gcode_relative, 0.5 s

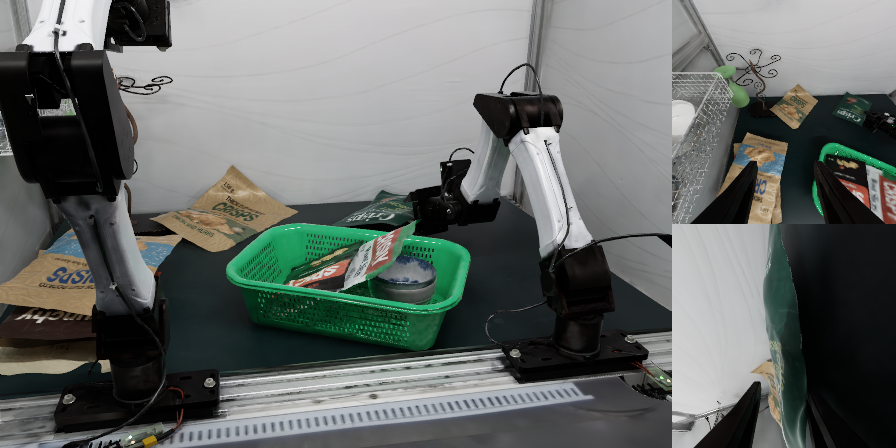R 562 -224 47, 89 31 -33, -31 -10 -95, 42. L 277 293 440, 85 -4 -52, -5 -100 0, 56. Camera -674 168 507, 92 -16 -36, -17 -98 0

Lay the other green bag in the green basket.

T1 G91 G1 X0.4 Y-0.5 Z-0.1 A0.0 B0.0 C-0.1 S28.7
T2 G91 G1 X0.0 Y0.0 Z0.0 A0.0 B0.0 C0.0 S55.8
